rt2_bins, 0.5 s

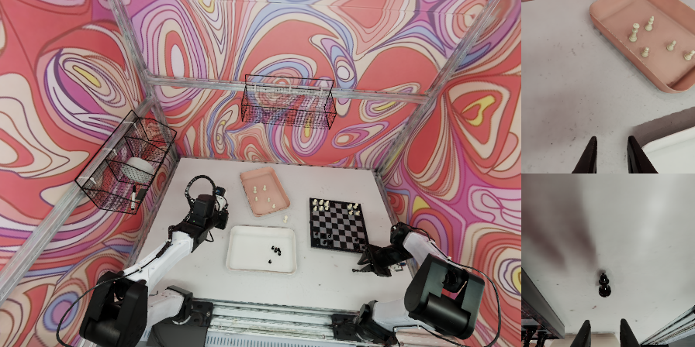R 190 -332 53, -3 38 -92, -100 -2 2, 22. L 336 218 134, 73 -19 -66, -25 -97 0, 23. Camera -93 53 882, 65 3 -76, 7 -100 3

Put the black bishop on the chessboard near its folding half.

0 128 126 119 129 128 130 194 128 128 128 128 128 128 191
